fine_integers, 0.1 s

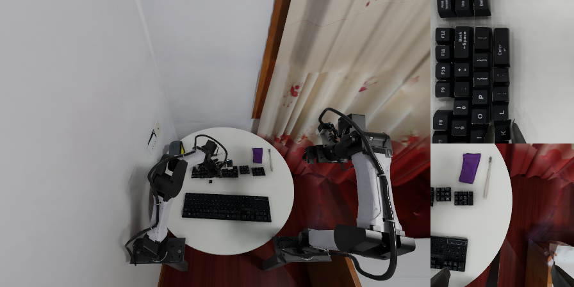R 275 -347 319, 46 2 -89, 3 -100 -1, 92. L 374 35 25, -1 -49 -87, -100 0 2, 14. Camera -127 53 883, 65 1 -76, -1 -100 -2
27498,-34711,31904,-30347,-462,-7459,9180,37432,3521,2456,19332,-19200,4940,1362

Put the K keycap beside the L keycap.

27505,-34698,31932,-30341,-480,-7479,9180,37421,3523,2286,19377,-19191,4748,2862
